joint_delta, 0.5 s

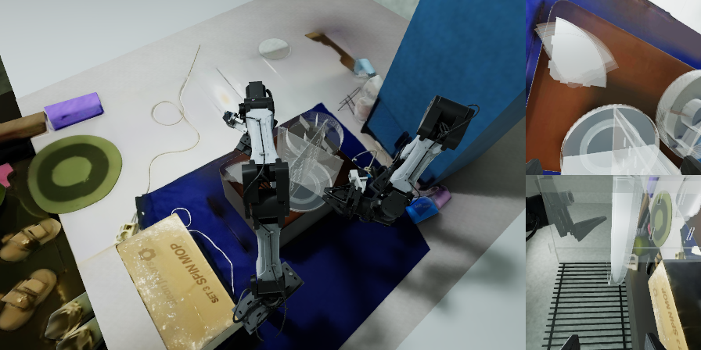R joints 106 98 22 60 79 104, 86 -1 221, 90 44 -6, -4 -5 -100, 46. L joints -37 114 103 -62 0 -55, 365 41 243, 26 -18 -95, 28 -93 25, 94. Camera -99 420 1023, 39 -34 -86, -66 -75 0

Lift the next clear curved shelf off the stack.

R500500500500500500501 L513653625429459262501
